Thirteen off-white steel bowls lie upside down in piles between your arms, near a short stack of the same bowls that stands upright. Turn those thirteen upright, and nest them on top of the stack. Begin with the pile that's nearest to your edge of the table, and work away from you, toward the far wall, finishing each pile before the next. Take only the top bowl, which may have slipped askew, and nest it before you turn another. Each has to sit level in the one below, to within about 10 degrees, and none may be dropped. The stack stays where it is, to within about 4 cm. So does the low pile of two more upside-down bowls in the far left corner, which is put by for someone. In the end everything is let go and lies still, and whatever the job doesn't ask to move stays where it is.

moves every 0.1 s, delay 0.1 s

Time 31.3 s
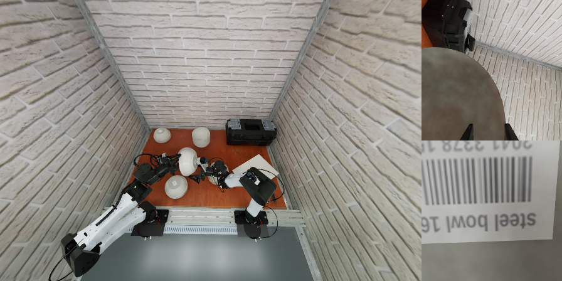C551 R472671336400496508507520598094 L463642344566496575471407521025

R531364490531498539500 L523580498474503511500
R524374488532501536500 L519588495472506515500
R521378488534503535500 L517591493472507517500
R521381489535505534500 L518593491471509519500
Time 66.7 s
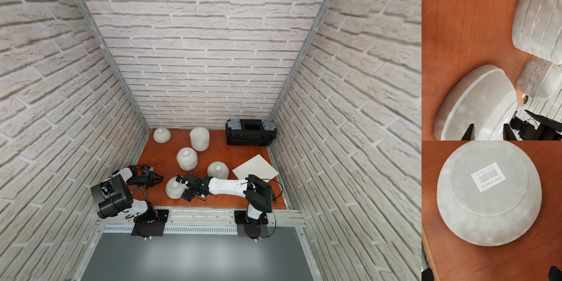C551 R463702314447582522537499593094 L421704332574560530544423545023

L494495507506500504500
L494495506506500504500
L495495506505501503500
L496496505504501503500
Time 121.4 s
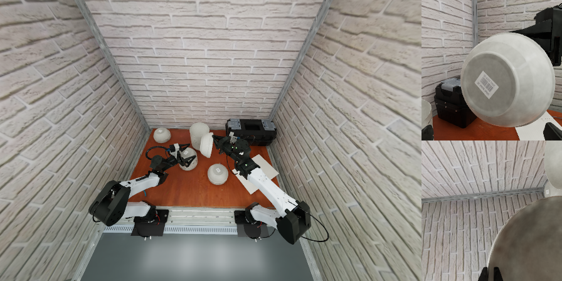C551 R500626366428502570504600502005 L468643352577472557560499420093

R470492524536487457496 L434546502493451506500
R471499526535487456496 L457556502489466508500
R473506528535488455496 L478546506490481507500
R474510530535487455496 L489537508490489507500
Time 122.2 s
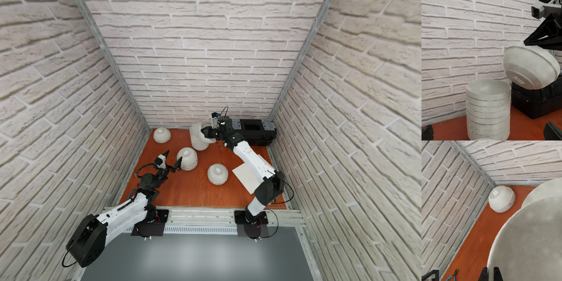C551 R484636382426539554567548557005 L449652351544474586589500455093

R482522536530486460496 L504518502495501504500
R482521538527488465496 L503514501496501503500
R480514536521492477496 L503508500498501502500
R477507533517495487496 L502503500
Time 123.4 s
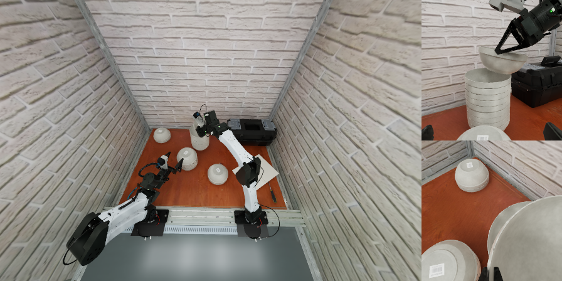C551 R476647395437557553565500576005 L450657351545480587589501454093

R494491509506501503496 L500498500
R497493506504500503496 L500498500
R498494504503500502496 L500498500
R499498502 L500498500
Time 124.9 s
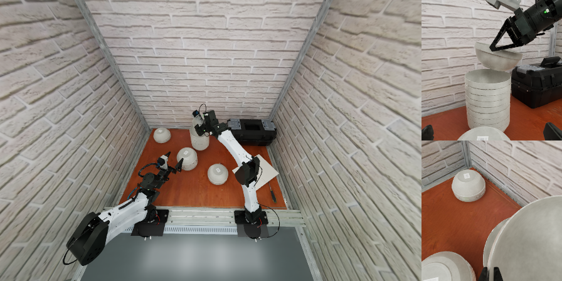C551 R474645398436552557565498576005 L450657351545480587589501454093

hold
R505495474499488496496 L499511502491504506500
R510490448498476492496 L498522505483508513500
R515491422499468490496 L500513514477509519500
R518486406501464491496 L506504522473510522500
R517498400502464492496 L515498524470513523500
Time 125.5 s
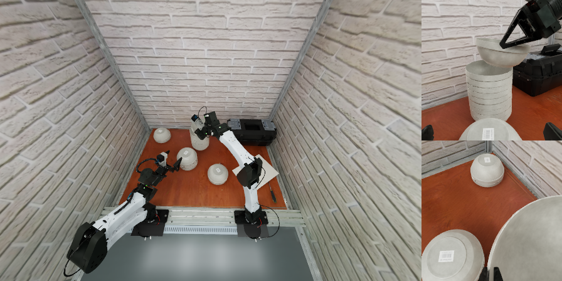C551 R477648381430561538545495589005 L449653356550495586586506450093

R513512405503465493496 L516503524467514525500
R508534410500465491496 L519511519465515525500
R505547416497466490496 L519512514464516524500
R504542434496472491496 L522512508465518523500
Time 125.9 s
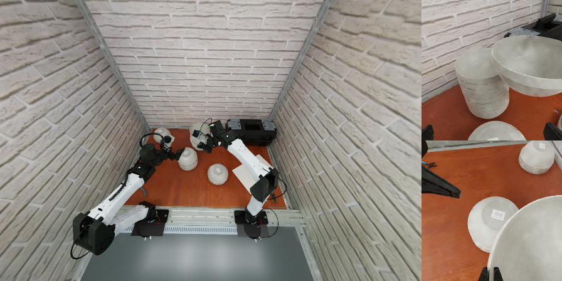C551 R481655354427567515513492599005 L456647368558529576577509437093

R506533448495478493496 L523512505466519522500
R505513467497486497496 L528517502468519520500
R504499478498491500496 L531520499470519518500
R503492484499495501496 L535522495478516514500
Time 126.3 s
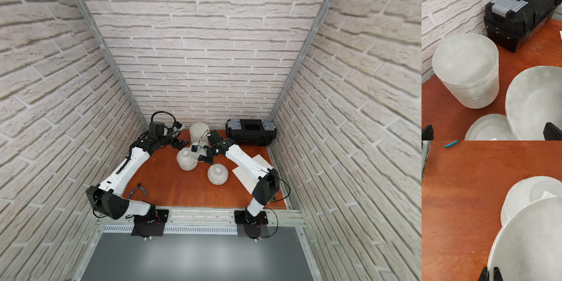C551 R482666345431573502496494600005 L465645378561556555564505424093

R502491485498496501496 L535521494485513509500
R502491486497497501496 L521517489490508506500
R502492486497497501496 L509509490493504504500
R502492488497498501496 L500503492496501502500
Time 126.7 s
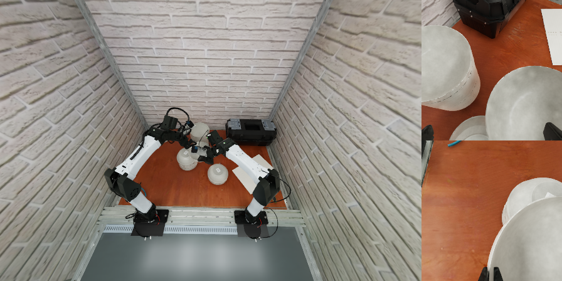C551 R483665343431572500494495600005 L474650377562566542556501417093

R501493492 L499500494
R500496496 L500501495
L500501495
L500500496
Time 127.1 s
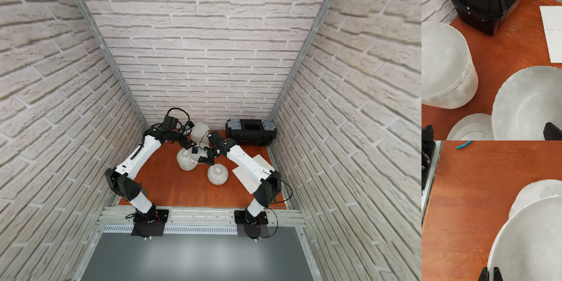C551 R483664341430572498493496600005 L474651376562567541556500417093

R499499502 L500499497
R499499502
R499499502
R499499502
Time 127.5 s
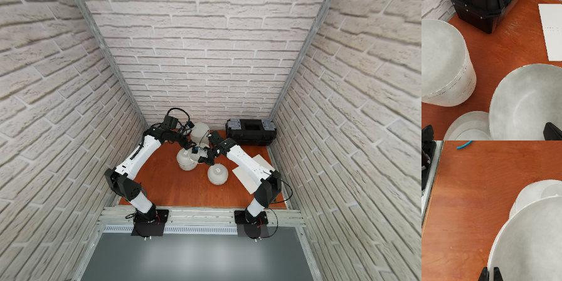C551 R483664341430572498493496600005 L474650376561568540555499417093

hold
hold
R500502501
R500502501
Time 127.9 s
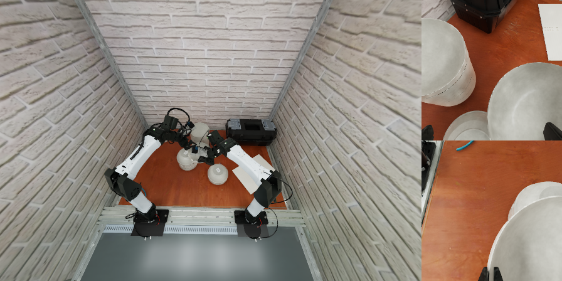C551 R483663341430571498493496600005 L474650376561568540555499417093

R500503501
R500503501
R500502501
R500502501
R500502501
R500502501
R500502501
R500502501
R500502500
R500502501
R500502501 L504506506504500500460
R500502501 L509513511507499499460
L512525511506499499460
L511532509503499500468
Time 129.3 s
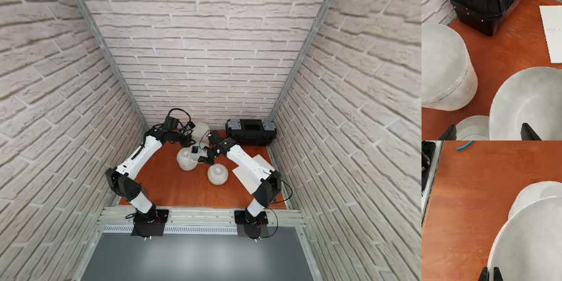C551 R483663341430572498493496600005 L476655377562567541555501416045

L508526508502499500477
L507522508501499499493
L504522505
L503524502497499501500
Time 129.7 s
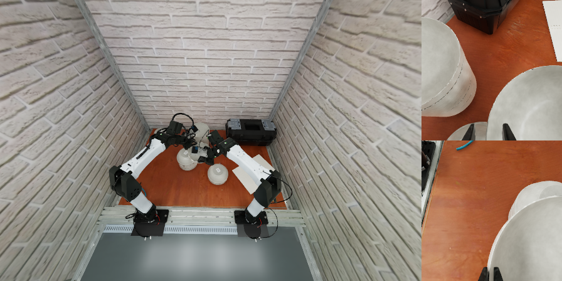C551 R483663341430572498493496600005 L479660378562566543554503416022

L502520501497499501500
L501515501
L500512501
L499513500
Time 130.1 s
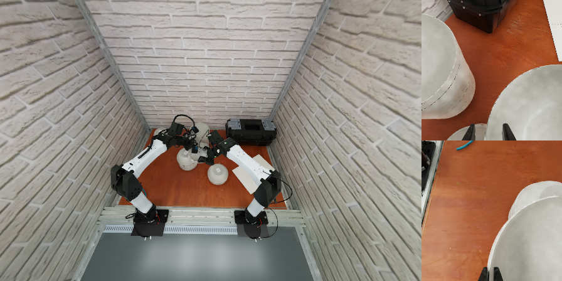C551 R483663341430572498493496600005 L479662379562566542554503416022

L499513500497499501500
L499513500497499501500
L499511500
L499508500
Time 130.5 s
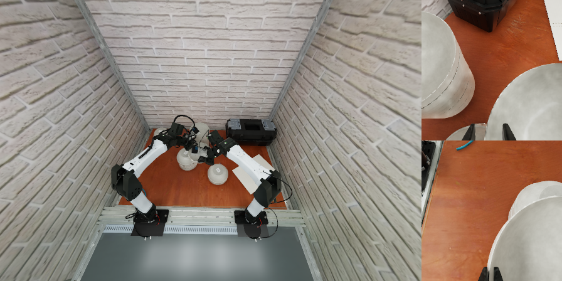C551 R483663341430572498493496600005 L479664379561567541555502416022

L499504500
hold
hold
hold
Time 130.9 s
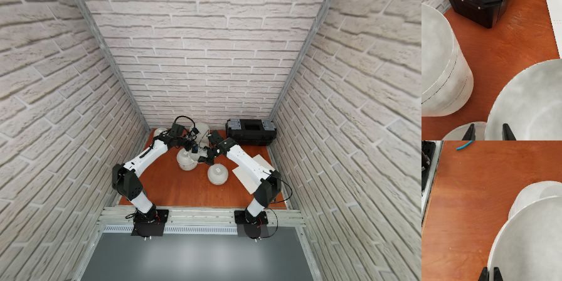C551 R483663341430572498493496600005 L479665379561568541555501416022

hold
L504491505506500493500
L508482509512501485500
L504486503512501484500
L500485496510501486500
R499496499 L497483496508501490500
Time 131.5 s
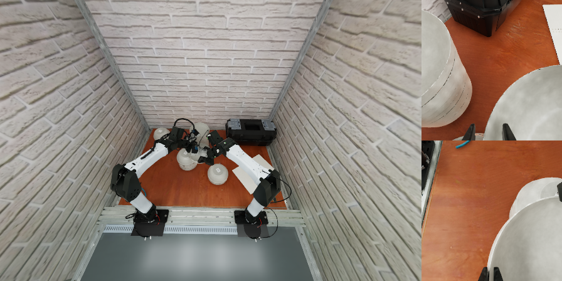C551 R483665341431572497494498600005 L481667379568558545555501416022

R499496499 L497485498505500494500
R499496499 L498487499503501496500
R500496499 L498488499502501497500
R500497499 L497489498502501497500
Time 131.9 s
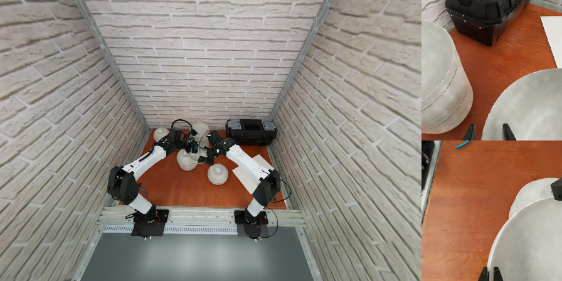C551 R483664342431572498494497600005 L481666379570554547555501416022

R500497498 L497490497
R501497498 L498491497
R501497498 L499493498
R501499497 L500495499
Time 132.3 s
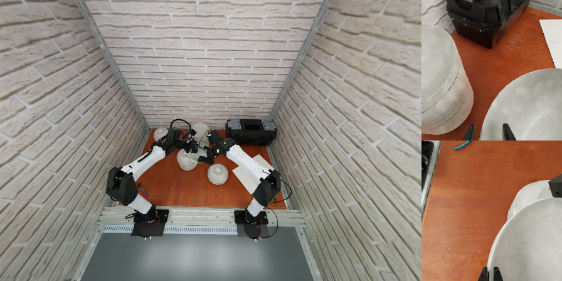C551 R482663342430571499494496600005 L480664379571552547555502416022

R501500498
R501501498
R501501498
R500501498
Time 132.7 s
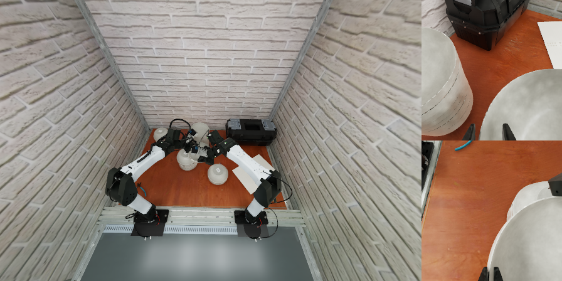C551 R483663341430571499493495600005 L480663379571552547554501416022

R501501498
R501501498
R500501498
R500501498
R500501499
hold
L500500500500500501478
L500500500500500501478
L501500499500500500492
R499500502 L501500500500500501494
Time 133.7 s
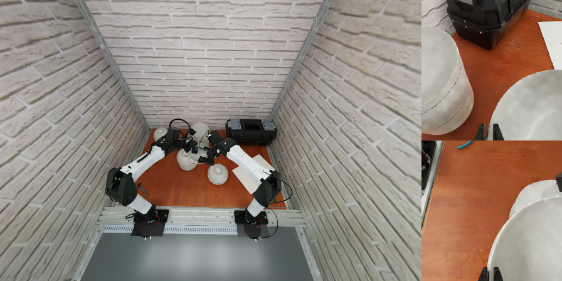C551 R483664341431572498493496600005 L480663379571552547555501416006

R499499502 L501500500500500501494
R499500502 L500499500500500501495
R499500502
R499500502
R499500502
R500500502
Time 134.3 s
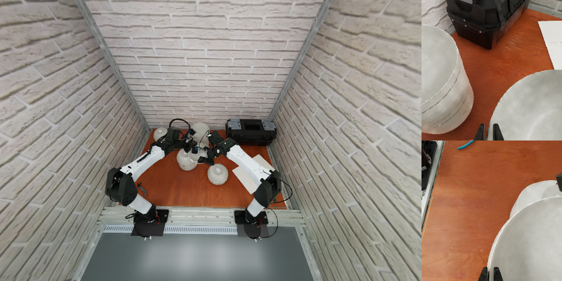C551 R483663341430572497493497600005 L480663379571553547555501416006

R500500503
R500500502
R500500502
R500500502
R500501502
R500500502
R500500502
R500500502
R500500502
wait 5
R502498499499500499520
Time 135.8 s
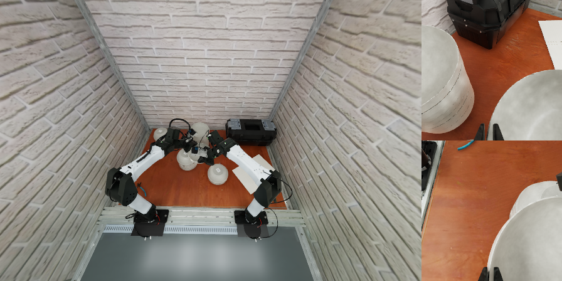C551 R483663341430572497493496600005 L479663379571553547555501416006

R504496497498500498520
R509488493497499497515 L501498501501500499495
R516482488494498496500 L503495500501501497495
R521471490494498497500 L501496500500500497495
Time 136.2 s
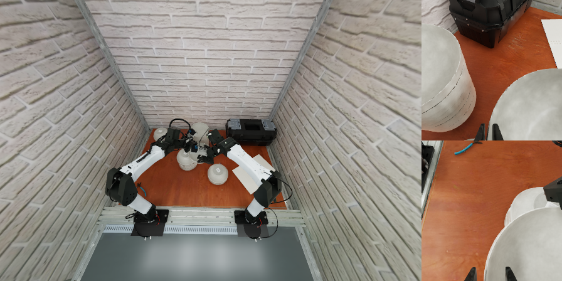C551 R482658342428570501494492600023 L479663379570553548556502417006

R523465493494499499500 L500496500499499497495
R517463509495505510500 L484483507497488498495
R509467524494510520500 L467469514496477499495
R510478544493513527500 L452457521496463498495
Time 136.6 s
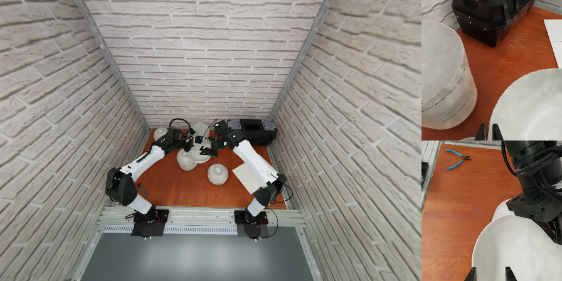C551 R487643349422561510503488599023 L477663381565556551562500421006

R511479558495514532500 L441449525498453497495
R519482561497512532500 L444450535499455496495
R524483558499509532500 L452454546499460496495
R531486548501505529500 L471469561500475497495
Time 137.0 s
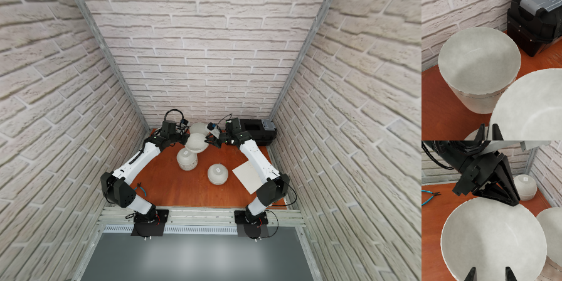C551 R495638371411535527527493596023 L464645391541553574587500451006

R536491542503503527500 L488491571499488498495
R541499532504500523500 L499513560497496499495
R545507526504499519500 L503519547496498499495
R545517518503498515500 L503510522
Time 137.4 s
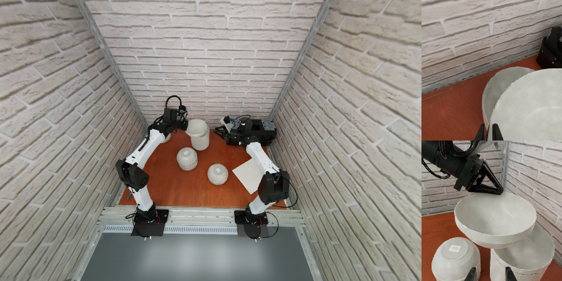C551 R511636384408510537537494593023 L462645412533554578592499462006

R544525513502498512500 L501496510
R533537509497498508500 L498490502502500497495
R523545509493499505500 L498489501502500497495
R510536506492498502500 L498490501502500497495
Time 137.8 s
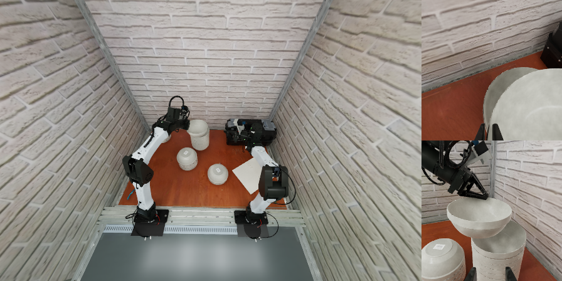C551 R526642389409499541541495591023 L463647415532555577592499462006

R502526503493498501500 L498490501502500497495
R499518501494498500500 L498491501502500497495
R499517501493498500500 L498492501502500498495
R499519501492499500500 L499493501
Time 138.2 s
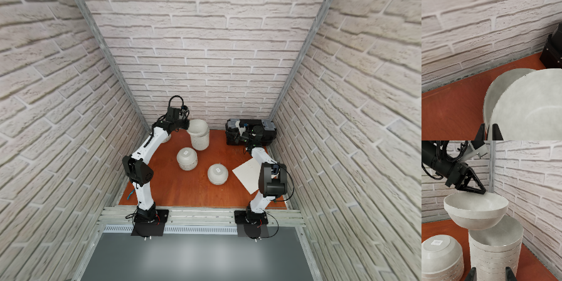C551 R526644389408498539539494592023 L462646415533555577592498462006

R500520502491499500500 L500492500
R500519502491499500500 L501493500
R500517502492500500500 L501494500
R500512501495500500500 L500495500
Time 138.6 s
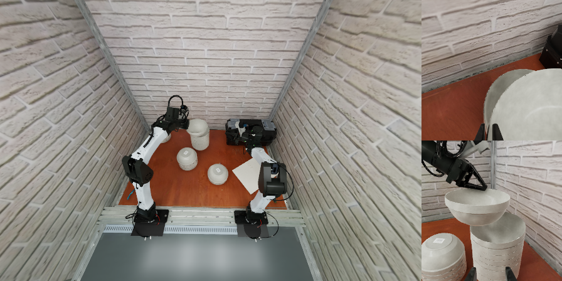C551 R526648390408499539539499592023 L462646415533554577592498462006

R500505500 L500495500
L500496500
L500497499
L500497499
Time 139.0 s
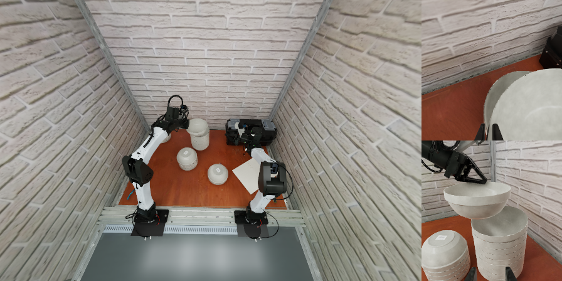C551 R526649389408501539539502592023 L462645415533554578592498462005

L500497499
L500498499
hold
hold
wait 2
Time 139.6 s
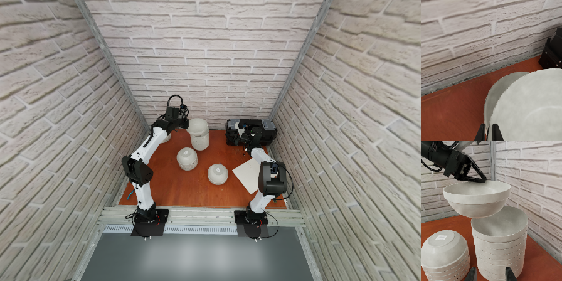C551 R526649390408501539539502592023 L462644415534553578592498462006

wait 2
R506519506484505500500 L504506513501501500495
R512540511467510500500 L508511527
R518561509451514500500 L513518542504501500495
R523573506442517499500 L516535553503501501495
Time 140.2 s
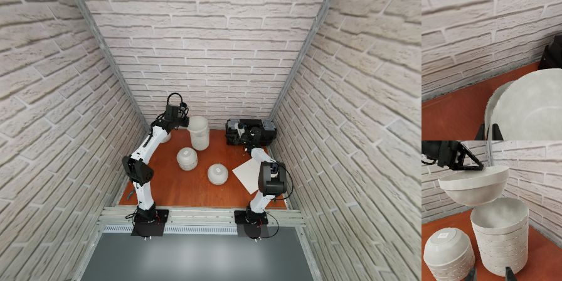C551 R527657391410509542543521588023 L464638420535546581592498461006

R526577495438518498500 L511556541500501503495
R526577484436517497500 L506561526499501503495
R524572468435516496500 L501555511499501503495
R522566456435515496500 L500546506
